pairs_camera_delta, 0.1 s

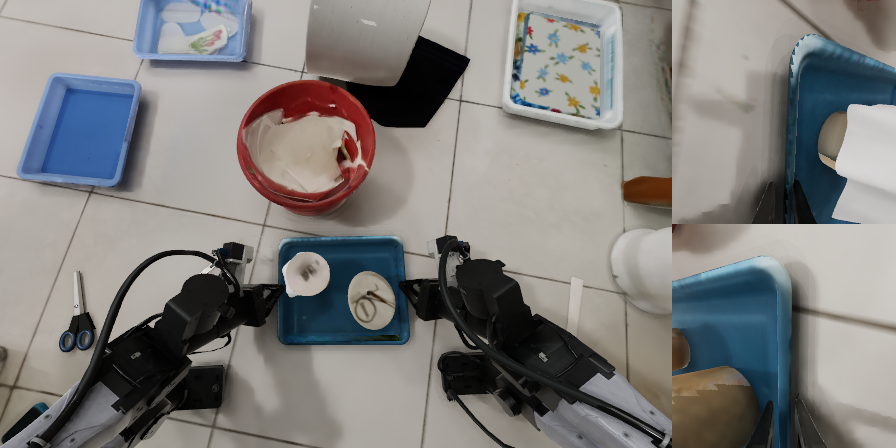R 146 125 522, -51 -12 85, 85 9 52, 14. L -121 133 518, 56 -16 81, 80 -15 -58, 11. Camera 557, 2 -19 -98

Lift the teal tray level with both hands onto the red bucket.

R: position x=+0 y=+0 z=+2 rotation rx=+0.1 ry=+0.0 rz=+0.0 grip=-6 | L: position x=+5 y=+0 z=+0 rotation rx=+0.2 ry=+0.0 rz=-0.2 grip=-1
